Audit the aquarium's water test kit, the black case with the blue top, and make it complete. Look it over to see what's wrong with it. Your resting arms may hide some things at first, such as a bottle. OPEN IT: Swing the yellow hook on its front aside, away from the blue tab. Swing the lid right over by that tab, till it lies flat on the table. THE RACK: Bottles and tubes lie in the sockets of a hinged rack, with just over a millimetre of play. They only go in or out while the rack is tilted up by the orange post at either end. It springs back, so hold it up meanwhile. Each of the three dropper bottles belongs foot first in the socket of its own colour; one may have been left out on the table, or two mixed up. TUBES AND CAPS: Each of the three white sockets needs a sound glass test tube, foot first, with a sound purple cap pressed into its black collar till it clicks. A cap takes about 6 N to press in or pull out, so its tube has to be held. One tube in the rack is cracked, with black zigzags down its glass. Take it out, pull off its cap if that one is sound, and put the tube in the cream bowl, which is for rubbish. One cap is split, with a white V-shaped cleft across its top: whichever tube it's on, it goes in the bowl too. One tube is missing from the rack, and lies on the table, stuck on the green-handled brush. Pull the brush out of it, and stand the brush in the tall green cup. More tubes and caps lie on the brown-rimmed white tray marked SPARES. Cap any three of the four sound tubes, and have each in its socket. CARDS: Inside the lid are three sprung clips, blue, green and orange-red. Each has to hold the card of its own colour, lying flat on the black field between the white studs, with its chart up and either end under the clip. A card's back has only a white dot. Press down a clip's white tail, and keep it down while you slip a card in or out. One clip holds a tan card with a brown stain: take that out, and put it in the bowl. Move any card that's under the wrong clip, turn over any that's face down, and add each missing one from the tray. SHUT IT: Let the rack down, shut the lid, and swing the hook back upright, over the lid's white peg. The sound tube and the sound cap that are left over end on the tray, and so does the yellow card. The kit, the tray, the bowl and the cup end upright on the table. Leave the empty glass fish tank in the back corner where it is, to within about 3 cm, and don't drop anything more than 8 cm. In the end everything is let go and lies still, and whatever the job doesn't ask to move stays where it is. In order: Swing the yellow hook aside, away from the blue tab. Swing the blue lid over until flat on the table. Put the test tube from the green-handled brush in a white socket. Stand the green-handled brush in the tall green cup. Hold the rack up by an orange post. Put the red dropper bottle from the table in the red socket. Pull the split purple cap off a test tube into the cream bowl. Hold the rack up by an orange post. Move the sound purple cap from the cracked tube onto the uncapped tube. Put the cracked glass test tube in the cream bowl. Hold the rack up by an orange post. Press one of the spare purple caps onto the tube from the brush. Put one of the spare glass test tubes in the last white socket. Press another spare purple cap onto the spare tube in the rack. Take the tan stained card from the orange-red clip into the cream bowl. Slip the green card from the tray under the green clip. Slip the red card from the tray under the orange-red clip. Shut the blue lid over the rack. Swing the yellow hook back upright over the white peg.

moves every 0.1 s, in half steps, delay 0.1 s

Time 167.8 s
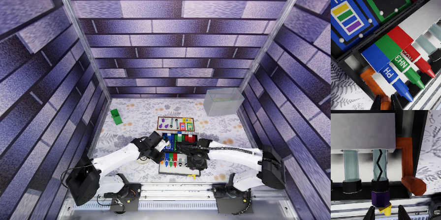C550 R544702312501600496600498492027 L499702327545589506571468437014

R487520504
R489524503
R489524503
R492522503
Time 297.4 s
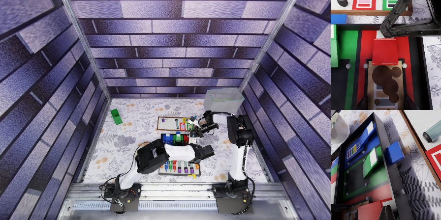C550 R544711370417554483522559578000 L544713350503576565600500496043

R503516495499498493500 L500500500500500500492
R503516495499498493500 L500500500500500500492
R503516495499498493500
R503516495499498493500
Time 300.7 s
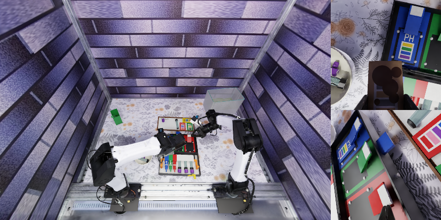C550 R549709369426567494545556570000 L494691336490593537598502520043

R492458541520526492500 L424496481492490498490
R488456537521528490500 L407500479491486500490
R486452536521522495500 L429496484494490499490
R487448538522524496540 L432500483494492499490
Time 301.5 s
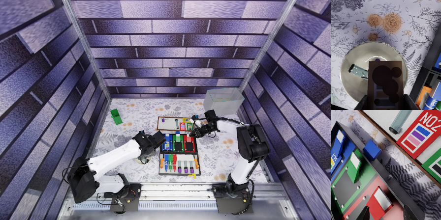C550 R547708370433574510563548561040 L472693332486595529594503533043

R507472560528542481512 L490496493
R512476569532550473507 L496496495
R519480577532558469500 L496496495
R522480581534562468500 L495496497
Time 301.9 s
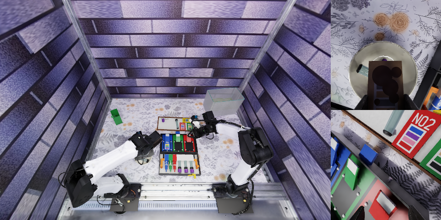C550 R545708370443579520575541551051 L470693331487595528594504533043

R525480583535564466500 L495496497
R528480582534564468500 L495496497
R529480575531566471500 L496496498
R516472560527560478500 L496498498
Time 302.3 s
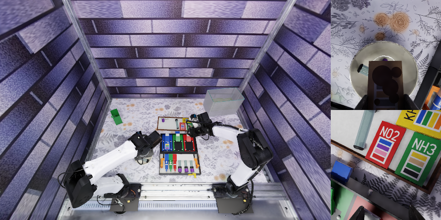C550 R548710377466585540592521533052 L469693331487595528595503532043

R510466555526558480500
R508464551525556481500
R506458550525556481500
R504466549524548488500
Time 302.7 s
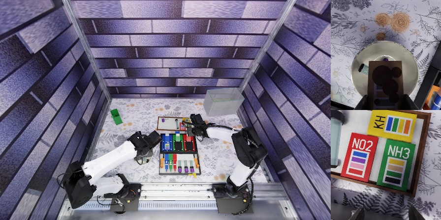C550 R549713381491586551599504512052 L469693331487595528595504532043

R503472547522538493500
R504478545520530497500
R499470538518522500500
R490472533516514504500
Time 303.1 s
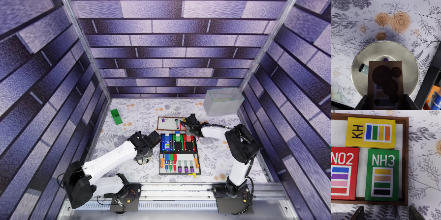C550 R551715385505584555600496497052 L469693331487595527595504532043

R487472529514508507500
R485478528514504507500
R484480528512502508500
R486484527512502508500
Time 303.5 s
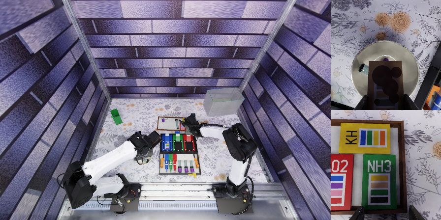C550 R551716387507582557600496494052 L469693331487595527595504532043

R488486523510502507500
R488484519508502506500
R490480515506500505500
R491480513506500505500
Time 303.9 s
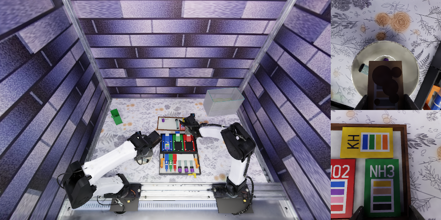C550 R551717388506581558600497494052 L469693331487595527595504532043

R491478513506500505500
R490478511506500505500
R490480511504500505500
R493480510504500505500
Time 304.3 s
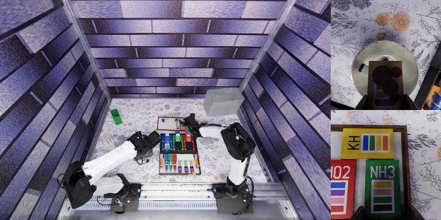C550 R550717388506581558600497494052 L469693331487595528595504532043

R493480510504500505500
R493482510504500505500
R493482510504500505500
R495486506
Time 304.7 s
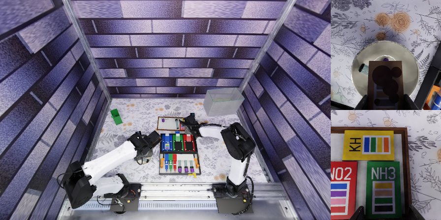C550 R550716389506581559600497494052 L469693331487595528595504532043

R495490504
R497492501
R497492501
R499492502
R499492502
R499492502
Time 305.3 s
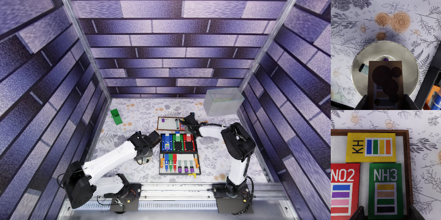C550 R550715389505581559600498494052 L469693331487595528595504532043

R499494502
hold
hold
hold
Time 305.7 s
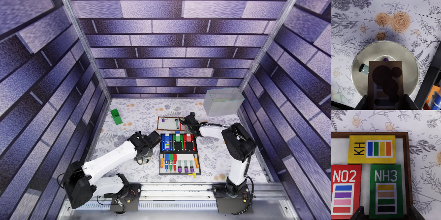C550 R549714389505580560600499494052 L469693331487595528595504532043

R498508508 L499520502
R498514517 L498540504
R497522523 L495556504
R498530526 L500558509
R503536517 L507538513
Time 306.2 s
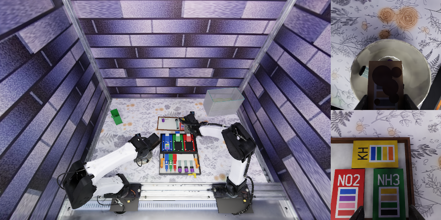C550 R548713392503579561600501494052 L467701330485595526594505533043

R505536507496498495500 L512518513
R504528505496498495500 L512504513504502497528
R503526504 L507502508501502498528
R504526502496498495500 L504504505500502500519
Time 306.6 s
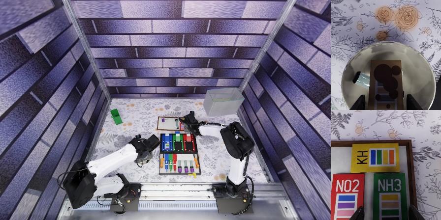C550 R548715392503579561600501493052 L468703331487595528594503533060

R504526502496498495500 L504504502
R504524502496498495500 L504504502
R504514502 L503502499
R501504503
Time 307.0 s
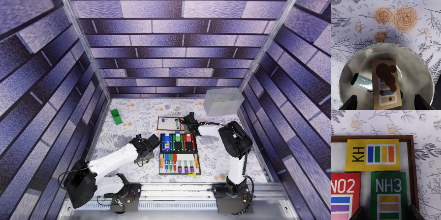C550 R549718393504580560600499494052 L468703332487595528594503533069

hold
L500482500
L500468500
L500458500
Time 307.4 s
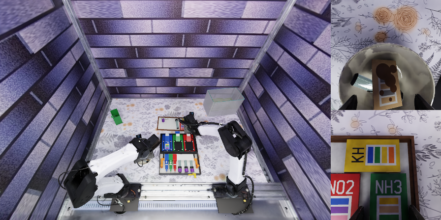C550 R549718393504580560600499494052 L468703332487595527594504533069

L502462501
L499466497
L497468496
L499466497
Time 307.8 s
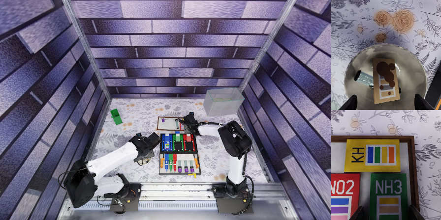C550 R549718393504580560600499494052 L468699332486595527594505532069

L501464498
L499466497
L499466497
L499470497
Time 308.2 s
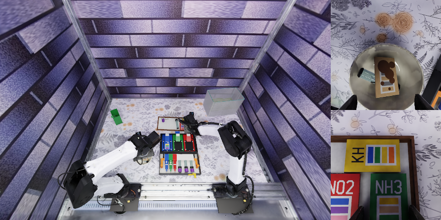C550 R549718393504580560600499494052 L468696332486595527594504532069

L499476497
L499482497
L500484500
L502484501
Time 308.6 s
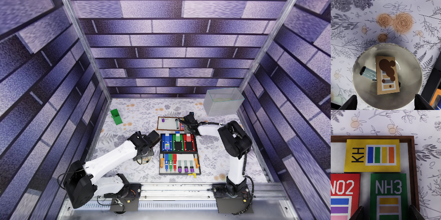C550 R549718393504580560600499494052 L468694332486595527594505532069

L502486501
L500492500
hold
hold
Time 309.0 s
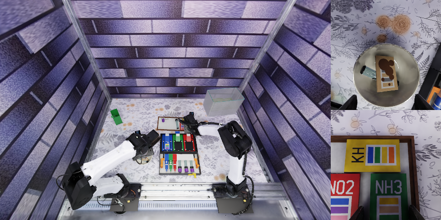C550 R549718393504580560600499494052 L468692332487595528595503532069

hold
hold
R500500500500500500492 L512502508502510496500
R500500500500500500492 L520502517504518493500
R500500500500500500484 L537506528505532487500
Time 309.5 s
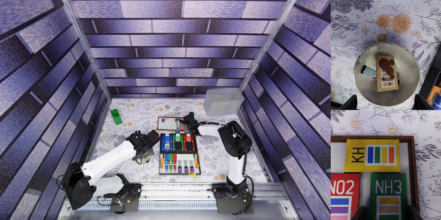C550 R549718393504580560600499494045 L469692332488595528596503529069

R500500500500500500488 L548508538506542483500
R500484500500500500490 L556512544507548481500
R500466500500500500492 L560514544510552480500
R495440488500500500492 L560520542510554480500
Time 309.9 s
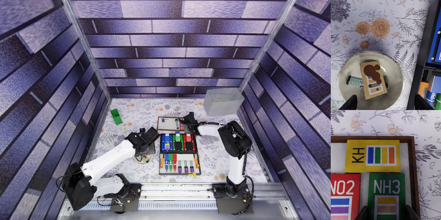C550 R549717393504580560600499494043 L475692337502595532599494510069

R490418475 L558524541507554481500
R491418473 L548522534506542485500
R480420456501500503490 L547518531506538488492
R472434436 L544516527506538488492
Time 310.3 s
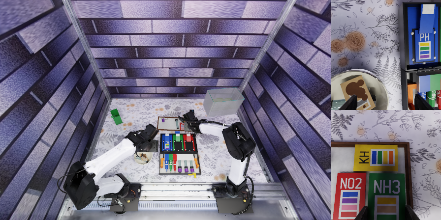C550 R547708391503580559600500495043 L482693342516593532598487488066

R469444417495500497490 L544518529506538485484
R468450409495502497490 L543520531506538485484
R475458409496506495490 L545518530506538483484
R479460410497508496490 L548518529508540484484
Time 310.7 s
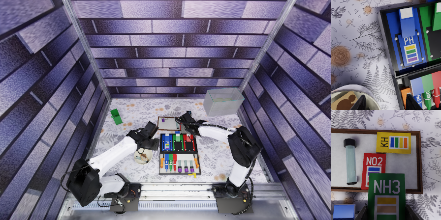C550 R539703379501583556600500499043 L487695346526592530594482472044

R493468436500508496490 L536514521506530488484
R494474436500508496490 L536514521506530488484
R493478431500508496490 L539512525507530486484
R482480417499508497490 L544514529506534483484
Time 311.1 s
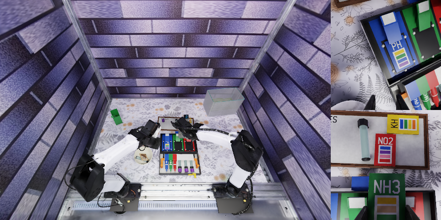C550 R535701371502584554600499498043 L490696348534590527589479460023

R476484407 L546510533507536481487
R481490409501506498490 L550504534510538480490
R487498412500508496490 L555496537511540479494
R504498439500510496490 L546492533512530481500
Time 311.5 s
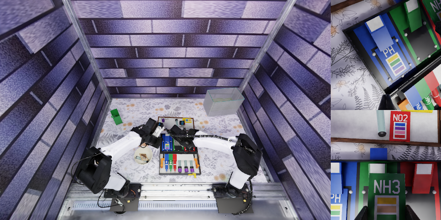C550 R527701357500585553600500500043 L494699351542589521581474447000

R506514445501510494490 L548494534513534480500
R504530448501508494490 L552498535512538477500
R506532454502508492490 L548498534510534480500
R509544473502504492490 L553498536512540477500
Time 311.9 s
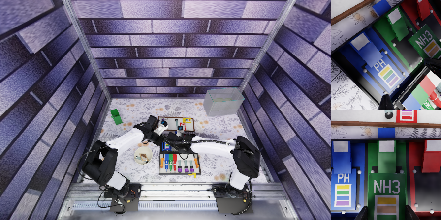C550 R523703349500586551600501499043 L500700355550585516570471435000

R519550503504506493490 L558496536513546475500
R521538511505506494490 L565498544512552472500
R520522510505506494490 L568502544513556471500
R515506506506504496490 L566502538513558471500
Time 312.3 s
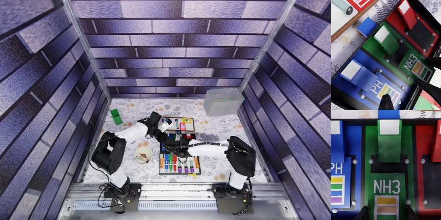C550 R523710347501587550600500498043 L508701362560580506551468420000

R516502504505504494490 L562502532511558470500
R519502503505504494490 L558502527510556471500
R520502501505504494490 L549504518507550474500
R518502500504502493490 L540506509502544479500
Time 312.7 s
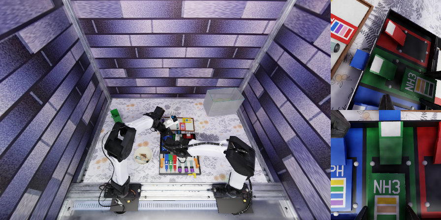C550 R523710347502586551600499498043 L517701368568573494525469408000

R513502500 L525506499499530484500
R506498501 L520506497498524486500
R505498498 L516508495497522487500
R504498497 L519508503497522485500
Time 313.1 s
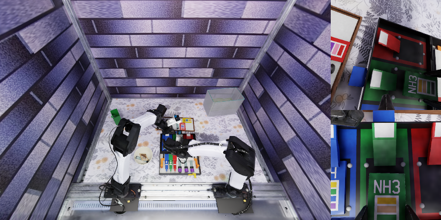C550 R524710348504585553600498497043 L520701370570570487511470405000

R504498497 L521510504496520487500
L520512501496520487500
L518512500495518488500
L514510498495516488500
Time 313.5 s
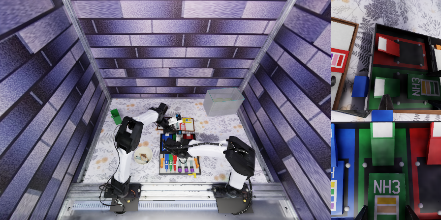C550 R525710347504585552600497497043 L522701372571568481502472404000

L510510494494510490500
L507510490493506492500
L506510492493504492500
L505510494493504492500
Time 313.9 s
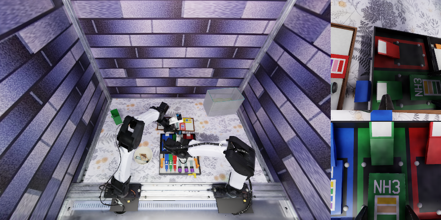C550 R525710347505585552600497497043 L523701372571568480499473404000

L505510494493504492500
L505510496492502494500
L504506497496500495500
hold
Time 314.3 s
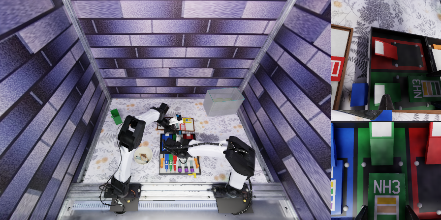C550 R525710347504585552600497497043 L524703371572565476496470405000

hold
hold
hold
hold
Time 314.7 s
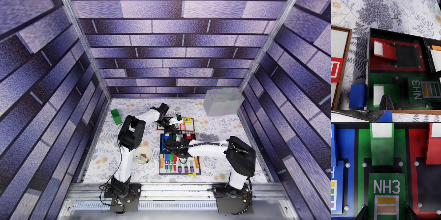C550 R525710347504585552600497497043 L524702371573564476496469405000

hold
hold
hold
hold
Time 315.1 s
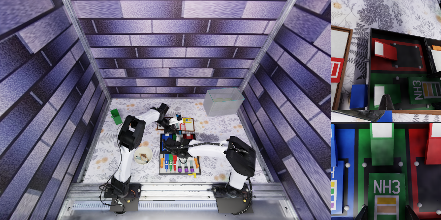C550 R525710347504585552600497497043 L524703371573564476496469405000

hold
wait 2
R498504504499498502490 L503506499
R496506507496496503490 L507512499502498501500
R493508510495494504490 L512522499
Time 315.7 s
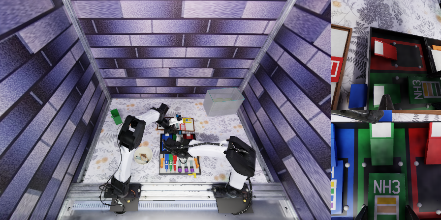C550 R525710347504585552600497497043 L524704371573564476497469405000

R489506512495494506490 L518528500504496502500
R488504510497494505490 L514530503
R490504506498496504490 L511532501
R491504504 L508532502
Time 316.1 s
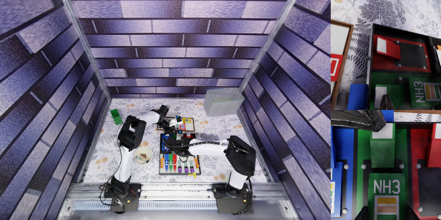C550 R525710348502586550600498499043 L524707371574564478499469405000

R493504505 L504532502
R493502505 L503534499
R495502504 L501538498
R496504503 L501540498
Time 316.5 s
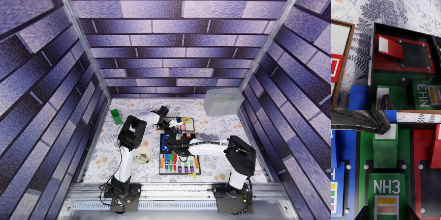C550 R524710349501586550600499500043 L525708371575563480499471404000

R497504501 L499544497
L499544497499502506500
L498542495496502507500
L498540495496502507500
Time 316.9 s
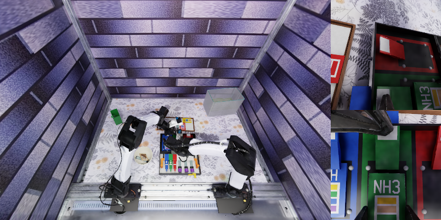C550 R524710349500586550600500500043 L525709372575563480498472404000

L498538495496502507500
L497538492496502507500
L499538493496502507500
L496532494496500507500
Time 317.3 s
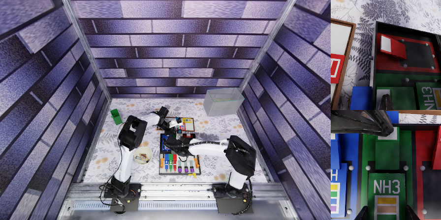C550 R524710349500586550600500500043 L525710372575563480498472404000

L496524494496500507500
L496518494499500506500
L496518494499500506500
L496516494499500506500
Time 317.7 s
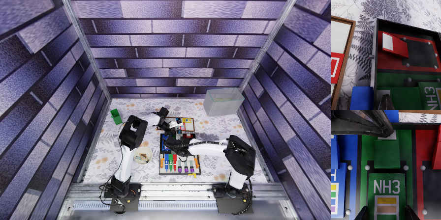C550 R524711349501587550600499500043 L525711372575563480498471404000

L496516494
L496514494
L496514494
L496516494
L496514494
L496516494
L496516494
L496514494
L496514494
R499500506 L496514494
R501500512 L496516494
R499500515 L496516494
R499500520 L496514494
R494498515 L496514494
R490492511 L496516494
